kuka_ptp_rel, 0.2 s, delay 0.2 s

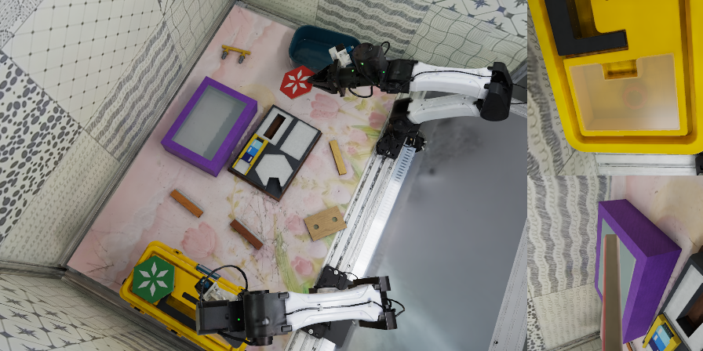R joints 7 45 29 -8 -8 87, 304 -240 200, 87 25 -43, -42 -10 -90, 8. L joints 30 75 91 -89 -8 45, 197 450 274, 17 24 -96, -20 -94 -27, 0. Camera 158 376 1189, 14 -28 -95, -89 -45 0

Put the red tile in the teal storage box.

R: PTP_REL {A1 -9.99, A2 4.39, A3 2.73, A4 -0.77, A5 -3.83, A6 -2.92}
R: GRIP(0.0)
